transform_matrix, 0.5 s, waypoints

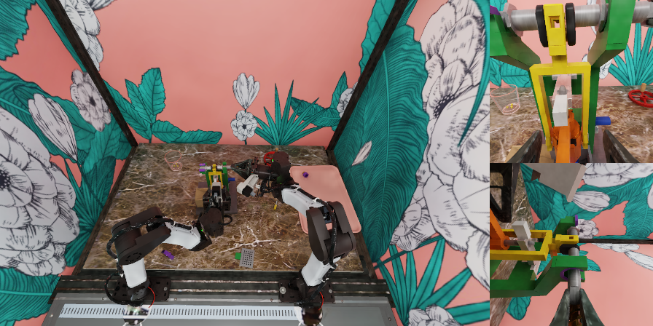R 377 -25 267, 20 98 -1, 0 1 100, 10. L 343 42 166, 100 5 0, 5 -100 -3, 62. Camera -122 -60 910, 63 -1 -78, 1 -100 2
right matrix: -0.979 -0.004 0.202 0.377 0.202 0.014 0.979 -0.025 -0.007 1.000 -0.013 0.267; gripper: 0.010
left matrix: 0.005 0.048 0.999 0.343 -0.034 -0.998 0.048 0.042 0.999 -0.034 -0.003 0.166; gripper: 0.062

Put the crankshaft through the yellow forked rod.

right gripper: 0.000
left matrix: -0.017 0.071 0.997 0.318 -0.009 -0.997 0.071 0.048 1.000 -0.008 0.018 0.177
